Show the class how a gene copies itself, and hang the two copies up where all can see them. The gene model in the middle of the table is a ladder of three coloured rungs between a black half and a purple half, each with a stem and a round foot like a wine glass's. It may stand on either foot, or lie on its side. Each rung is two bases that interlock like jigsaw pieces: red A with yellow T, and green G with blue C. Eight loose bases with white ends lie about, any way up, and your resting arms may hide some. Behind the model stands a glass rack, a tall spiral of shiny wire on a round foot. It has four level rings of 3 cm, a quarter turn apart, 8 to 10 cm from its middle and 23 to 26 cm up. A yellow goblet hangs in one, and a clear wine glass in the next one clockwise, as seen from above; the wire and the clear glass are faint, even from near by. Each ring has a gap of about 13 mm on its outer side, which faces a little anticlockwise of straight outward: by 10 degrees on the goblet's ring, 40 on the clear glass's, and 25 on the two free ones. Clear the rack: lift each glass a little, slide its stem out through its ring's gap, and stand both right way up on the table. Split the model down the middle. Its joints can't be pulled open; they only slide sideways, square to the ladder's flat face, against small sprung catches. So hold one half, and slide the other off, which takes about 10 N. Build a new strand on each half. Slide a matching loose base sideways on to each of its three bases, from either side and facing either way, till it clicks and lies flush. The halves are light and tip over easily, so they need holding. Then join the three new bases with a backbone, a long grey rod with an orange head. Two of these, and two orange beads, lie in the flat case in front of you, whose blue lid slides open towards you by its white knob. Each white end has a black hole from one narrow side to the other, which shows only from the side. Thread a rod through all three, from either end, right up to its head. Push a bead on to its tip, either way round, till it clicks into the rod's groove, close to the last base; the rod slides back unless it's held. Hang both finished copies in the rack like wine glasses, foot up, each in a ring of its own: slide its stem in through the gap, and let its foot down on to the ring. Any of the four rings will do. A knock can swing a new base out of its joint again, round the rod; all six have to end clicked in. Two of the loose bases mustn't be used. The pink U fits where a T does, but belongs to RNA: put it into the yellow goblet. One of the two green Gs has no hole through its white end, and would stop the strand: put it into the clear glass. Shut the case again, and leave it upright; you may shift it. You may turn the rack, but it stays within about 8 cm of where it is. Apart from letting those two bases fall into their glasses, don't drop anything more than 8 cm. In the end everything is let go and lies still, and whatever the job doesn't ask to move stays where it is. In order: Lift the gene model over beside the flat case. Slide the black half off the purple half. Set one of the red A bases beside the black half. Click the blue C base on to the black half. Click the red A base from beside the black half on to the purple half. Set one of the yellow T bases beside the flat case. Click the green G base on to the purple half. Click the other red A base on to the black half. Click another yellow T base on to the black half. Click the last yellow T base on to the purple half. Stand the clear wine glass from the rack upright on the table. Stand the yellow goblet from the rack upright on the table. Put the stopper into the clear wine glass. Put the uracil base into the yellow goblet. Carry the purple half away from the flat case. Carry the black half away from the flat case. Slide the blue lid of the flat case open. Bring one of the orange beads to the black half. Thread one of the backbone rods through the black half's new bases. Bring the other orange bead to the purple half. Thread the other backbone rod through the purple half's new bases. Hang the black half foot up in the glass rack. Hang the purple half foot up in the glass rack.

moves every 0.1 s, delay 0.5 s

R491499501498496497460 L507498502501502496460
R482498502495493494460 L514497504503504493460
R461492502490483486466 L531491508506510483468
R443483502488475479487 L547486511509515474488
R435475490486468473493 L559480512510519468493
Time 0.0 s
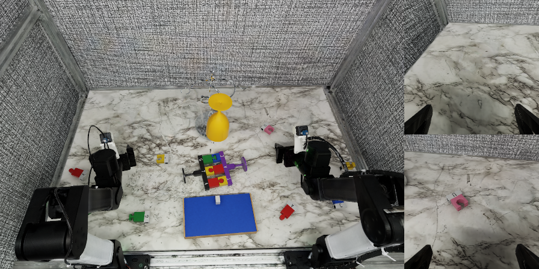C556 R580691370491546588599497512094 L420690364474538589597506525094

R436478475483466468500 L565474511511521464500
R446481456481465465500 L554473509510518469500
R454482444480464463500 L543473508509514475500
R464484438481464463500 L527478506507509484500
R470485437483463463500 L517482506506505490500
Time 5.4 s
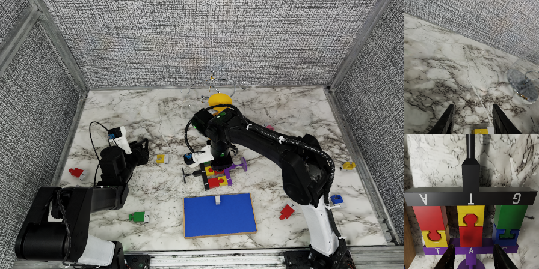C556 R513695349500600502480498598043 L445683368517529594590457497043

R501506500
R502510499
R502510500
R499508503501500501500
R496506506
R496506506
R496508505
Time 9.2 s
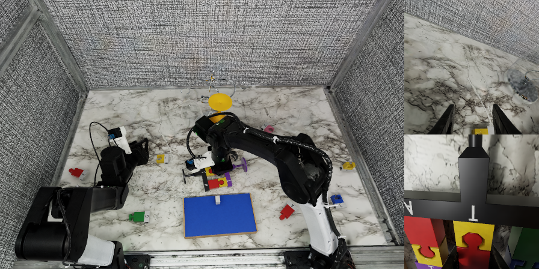C556 R514703348501600500480500598032 L445683368517529594590457497043

R438430457518476546490
R443427458519475548490
R446422456519475550490
R450415452520473553490
R459411450521473553490
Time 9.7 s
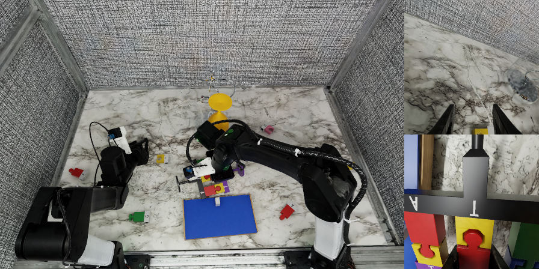C556 R508692337482598508470487595032 L445683368517529594590457497043

R468416464522474551490
R472421478523476550490
R479434512527479548490
R486445537531482546490
R501452556537485544490
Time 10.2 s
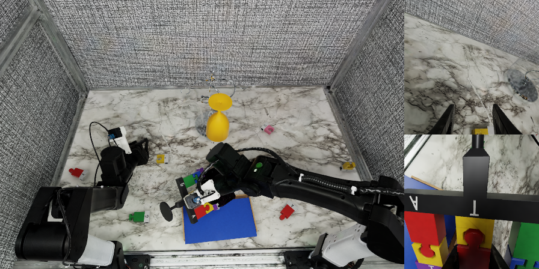C556 R497674313435575508456453577032 L445683368517529594590457497043

R511456558543485542490
R524459544548483538490
R533459534553482534490
R530457516549483528490
R523459505544485523490
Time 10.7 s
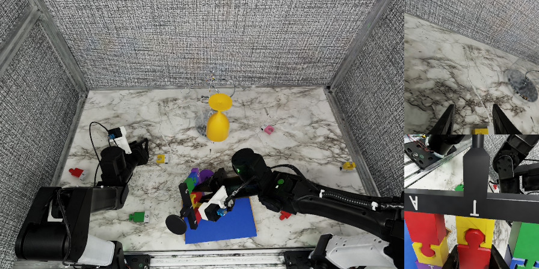C556 R496668318409542505469424557032 L445683368517529594590457497043

R511460494534488517490
R503466489525490512490
R500472491518493509490
R500477494513496507490
R500480497511498506490
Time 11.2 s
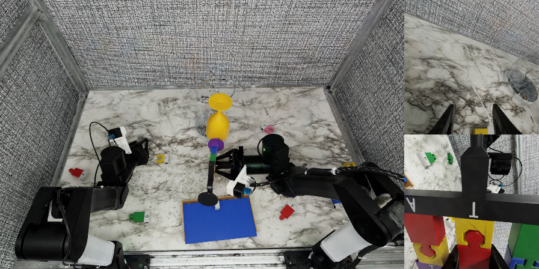C556 R510669337401512507490403523032 L445683368517529594590457497043

R500483498509499505490
R500485499508500504490
R500488500506500503490
R500491500504500502490
R500493500503501502490
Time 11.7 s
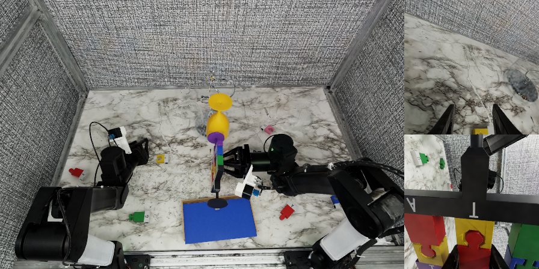C556 R511664334400504500496400507032 L445683368517529594590457497043

R500494500
R500496501
R500498501
R500499501
hold
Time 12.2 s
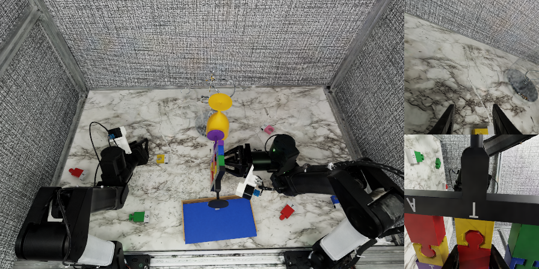C556 R510661334400501499499400501032 L445683368517529594590457497042

hold
hold
hold
hold
L508497499500503496500
L516495498500506492500
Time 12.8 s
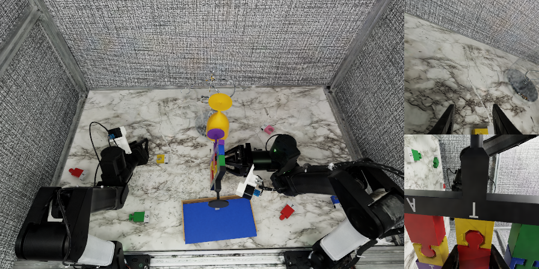C556 R511660334400500499500400499032 L445683368517529594590457497042

L534488493499514482500
L550482488498521473500
L562475481496527467500
L568472475494531463500
L567469467490534463500
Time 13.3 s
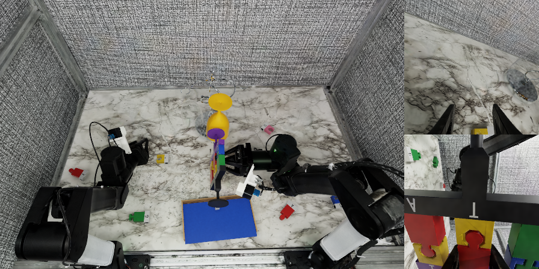C556 R511660334400499499501400500032 L446683368519529594589455496042

L566467461488536463500
L561466454484538466500
L557466448482539469500
L550467442480541473500
L545468438478542477500
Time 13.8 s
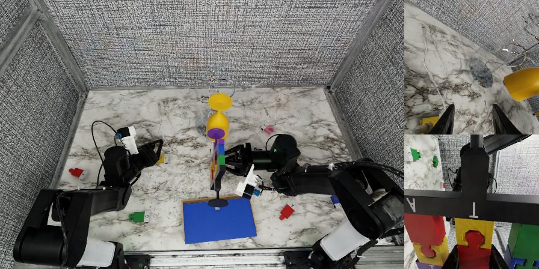C556 R511660334400499499501400500032 L466677362553522582563425479042

L538471437478541482500
L533474438478540486500
L531478452484532490500
L531482465489524493500
L526487482494514496500
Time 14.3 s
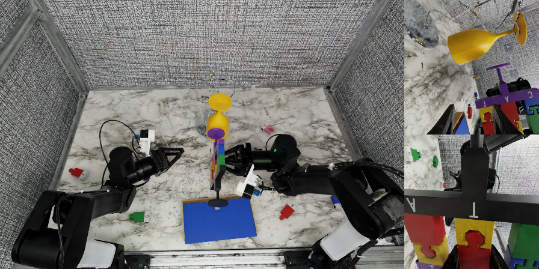C556 R511660334400499499501400500032 L484669347586510550523405481042

L520493493497507498500
L512495501
L507497504
L504497506
L503497506
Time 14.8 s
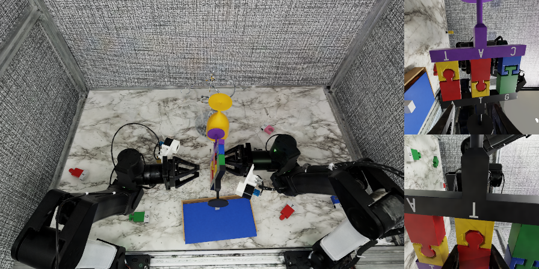C556 R511660334400500499500400500032 L499662327600502508502400500042

L503497506
L503497506
L503498505
L502499502
hold
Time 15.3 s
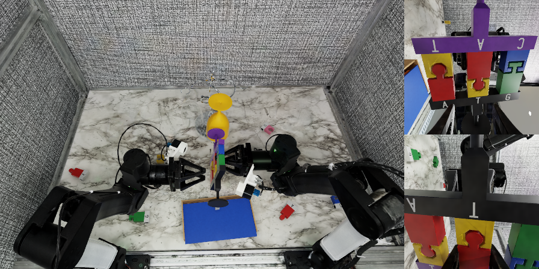C556 R511660334400500499500400500032 L501662325600502505502400502042

hold
hold
hold
L506499501500501505500
L512497501499502510500
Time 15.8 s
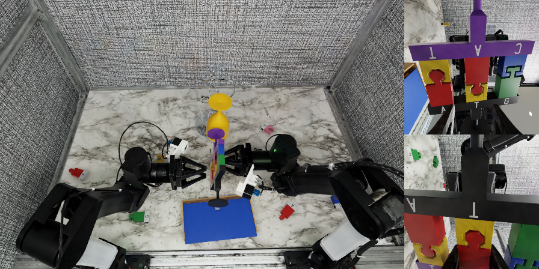C556 R511660334400500499500400500032 L502661327600501506501400501042

L511497501500501510500
L509501499499501510500
L507511498496500511500
L508512498495500511500
L507508498498500507500
L506506497499500505500
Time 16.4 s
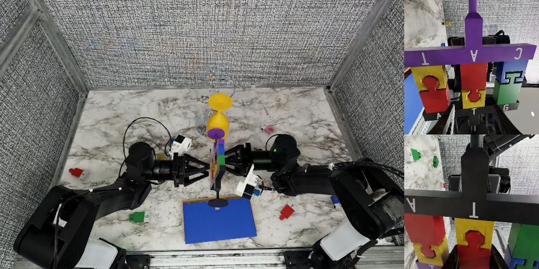C556 R511660334400500499500400500032 L506657328600505504505400498042

L504504497
L505502498
L506501500
L504501500
L502502500
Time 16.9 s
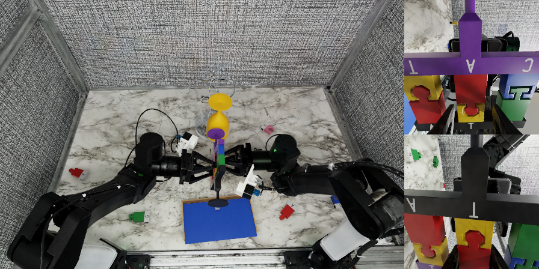C556 R511660334400500499500400500032 L509660328599515504515401502042

hold
hold
hold
L500501499500500500460
L500501499500500500460
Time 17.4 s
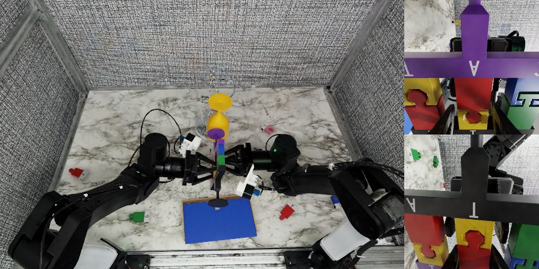C556 R511660334400500499500400500032 L511660328599516504516401502042

L500501499500500500471
L500501499500500500471
L500500499500500500471
hold
hold
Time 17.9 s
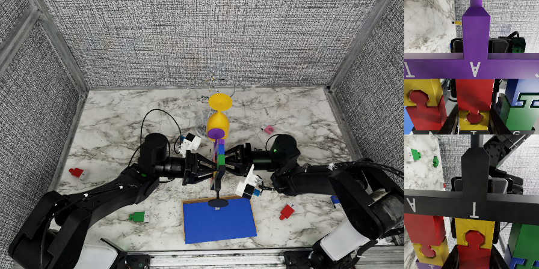C556 R511660334400500499500400500032 L511660328599516504516401502030

R501500500 L499501500
R502500500 L498501500
R504500499 L496501500
R506500499 L494501499
R508500498 L491501499
R510500498 L489501498
R513500499 L487501498
R515500499 L484501499
R517500500 L482501500
R515498500 L483500499
R509498497 L489498494
R506500495 L492495493501504499490
R504501496 L494495493501503498490
R503501496 L495494494501503498490
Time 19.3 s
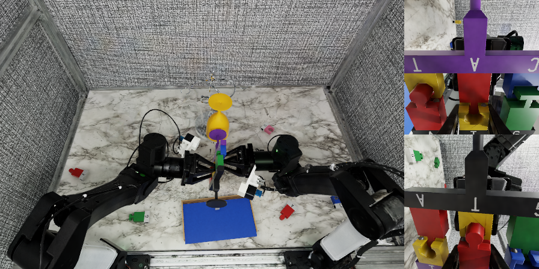C556 R514661334400500500500400501032 L508661329598517505517401503030

R503501497 L496494495501503498490
R503501498 L496493495502503498490
R502500498 L496493495502503498490
L497493496
L498496497
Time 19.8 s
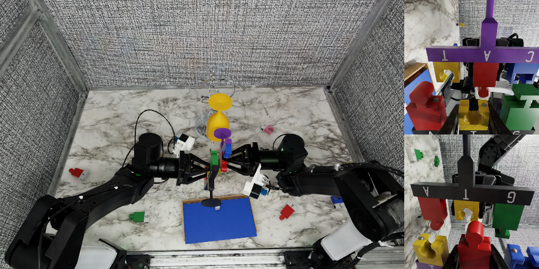C556 R516660334400500500500400500032 L506662329598518505518402503030

L499499498
hold
hold
hold
hold
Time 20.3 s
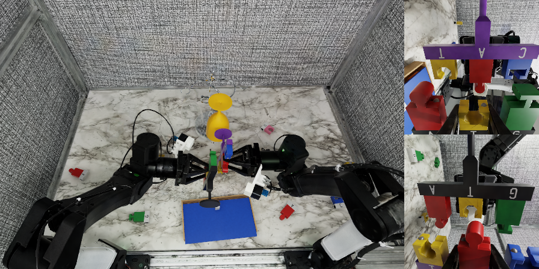C556 R516660333400499499501400500032 L505660327599516503516401501030

R505501501
R510500501
R518500502496501499490 L499500501
R523498503494503498490 L498500501
R519498506484507495490 L491501500
R514502509474511492490 L485501499501500501490
R508514513464515488490 L490508497505501507490
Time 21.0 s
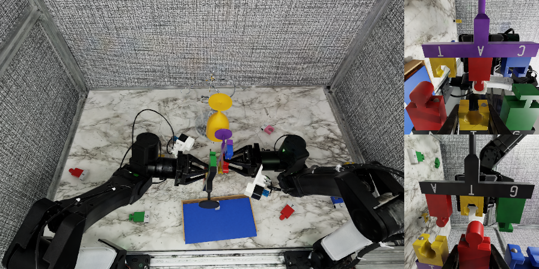C556 R517660334400500499500400500032 L505661327599516503516401501030

R505526520457520485490 L498516495509503513490
R506539522453524481490 L513528491515507524490
R508548519451526477490 L523535490521509532490
R514553506451526473490 L521542483525513537490
R519554497453525471490 L512551480525515541490
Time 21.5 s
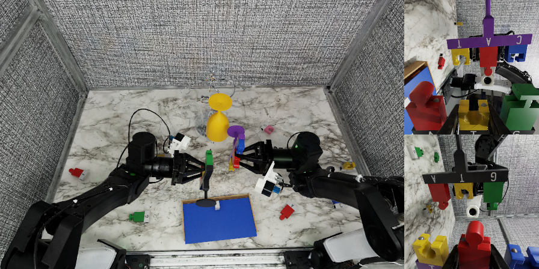C556 R525657335400504509497401514032 L501661328598517505517402500030

R528552483455524468490 L499552477525518542490
R535550473456523465490 L491546476525521542490
R544543460458521462490 L483538476525525541490
R550536451459519460490 L478533476524528540490
R558527440461516458490 L472527477522531539490
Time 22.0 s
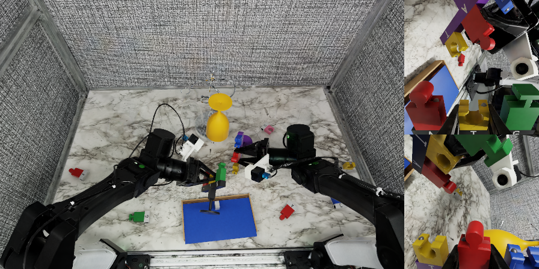C556 R527669342412539527486424564032 L510669322589546499544415471030

R563521432462514456490 L467522476521533538490
R566514429464511454490 L463519481519535538490
R567508430466509453490 L460517486518537537490
R557503441471506460490 L460519495516537536490
R548501451476504467490 L459520500514537535490
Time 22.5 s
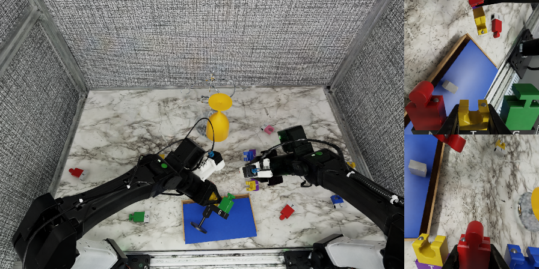C556 R538681335441578521484462591032 L510679312562578495558450436030

R533500465482502477490 L465522502511530530490
R522498474487501485490 L471523503508524524490
R513496482490500491490 L480520503505515517490
R509496485491499494490 L484519502503509512490
R507496486492499495490 L487516499501505510490
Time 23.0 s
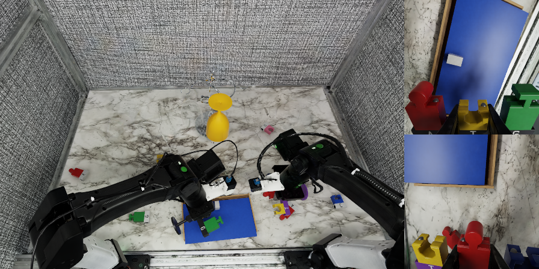C556 R557685318485599498488500599032 L501684305526596496535486407030

R507497487492499495490 L489512498500503508490
R506497487493499495490 L491509498500502507490
R505498488494499496490 L491508498500501507490
R504499490495500498490 L490508497500501508490
R504499494497500499490 L489508497500501508490
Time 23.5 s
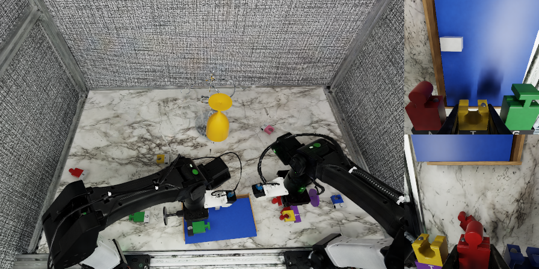C556 R562685314497600491491509599032 L495690306508600500513499401030

R502500497 L490507497500501507490
L492504498499500505490
L495501498499500503490
L497500498
hold
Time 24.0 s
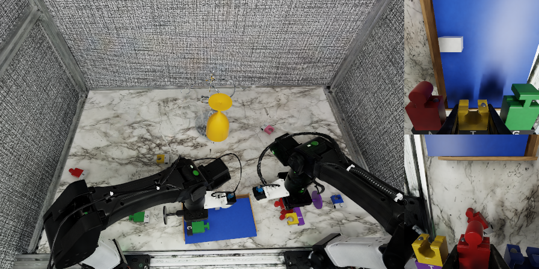C556 R563685311501599485490515598032 L495691307506600501512500401030

hold
hold
hold
hold
L501505500
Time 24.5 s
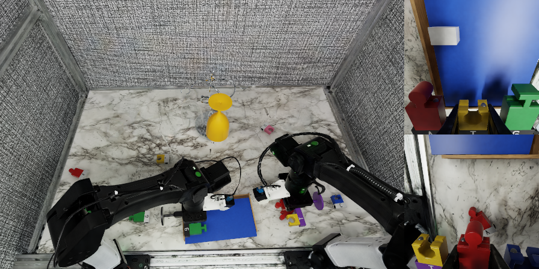C556 R563684310501599485490515598032 L493692306502600500511500401030

L500509500
L500511500
L501511500
L503511501
L503511502
L503510502
L503510502
L503510502
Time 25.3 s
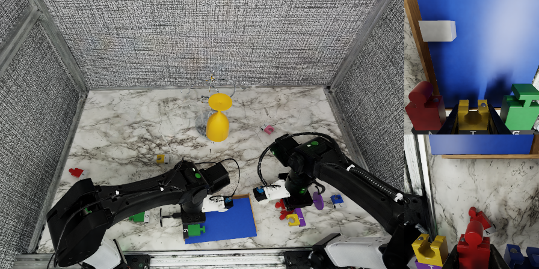C556 R563684310501599485490515598032 L492694305501600499511499401030

L502509501
L502506501
L502503501
L503502501
L502502501
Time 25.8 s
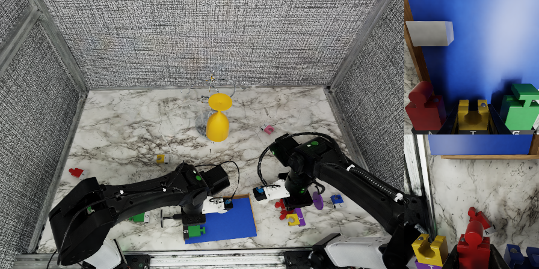C556 R563685310501599485490515598032 L493697305501600499511499401030

L502502501
L501502501
L500502500
hold
hold
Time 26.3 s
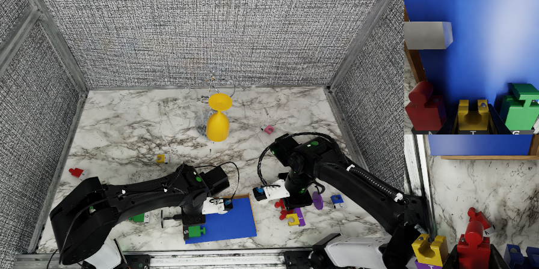C556 R563685310501599485490515598032 L493699305502600500511499401030

hold
L500501500500500500514
L500501500500500500514
L500501500500500500512
hold
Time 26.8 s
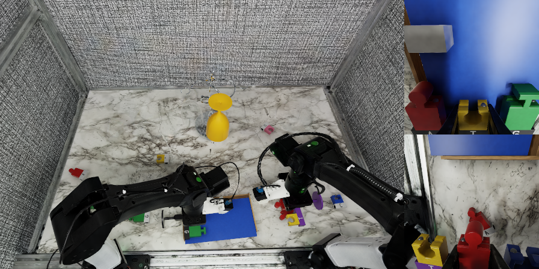C556 R563685310501599485490515598032 L493699306502600500511500401030

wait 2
L500499500
L500497500
L500491500
L500485500
L501478500
L502472501
L502469501
L500467500
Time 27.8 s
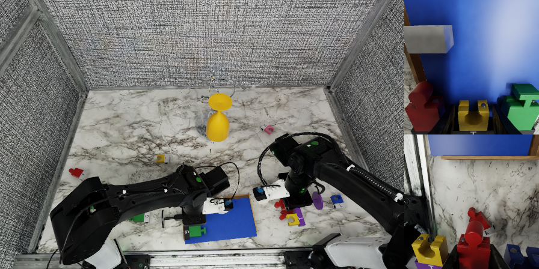C556 R563685310501599485490515598032 L493699306502600500511500401042

L495468506502495497500
R499500500 L489469513502491496500
R487499503 L475472528503479495500
R476499505 L464475543504469493500
R453500508 L453477549505462491500
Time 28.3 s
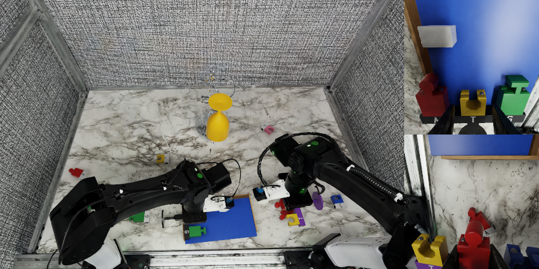C556 R563685310501599485490515598032 L493693306501600499511499401042

R436499511502503501490 L447479548506459490500
R426501508502505502490 L442482541506458491500
R426504502502507502490 L441484536507458490500
R443510499501508502490 L438485529507458490500
R458515499501508502490 L436485525509458490500
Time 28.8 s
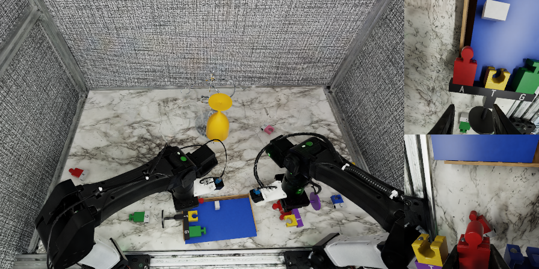C556 R558685310503598483487517598031 L483686318505600504538501407042

R476514501501508502490 L436484519510459491500
R485512504502506502490 L438484514511460492500
R491507503502505502490 L453487509509469494500
R494506501501503501490 L467489507508477495500
R496503500 L485491505506487496500
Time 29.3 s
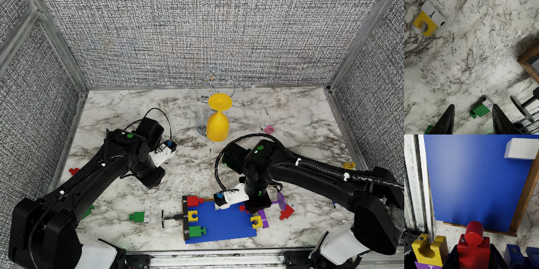C556 R534689309503599483485517597031 L454681332507599515583502445042

R496502500 L496493504505493496500
R496502500 L500493504505497497500
R497502500 L501493504505498497500
R497502500 L501493504505498498500
R498502500 L501492503505498498500
